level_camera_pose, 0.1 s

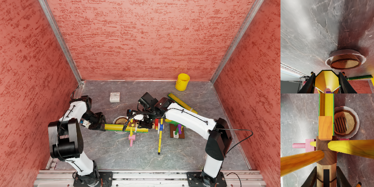R 3 727 365, -47 88 3, 9 2 100, 28. L -213 795 382, 47 88 -6, 10 1 100, 40. Camera 883, 1 77 63, 100 -1 0
R501682341453588503509502600028 L447699345547588494510501600040

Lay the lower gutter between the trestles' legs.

R501682341453588503509502600000 L449699346548588495509501600000
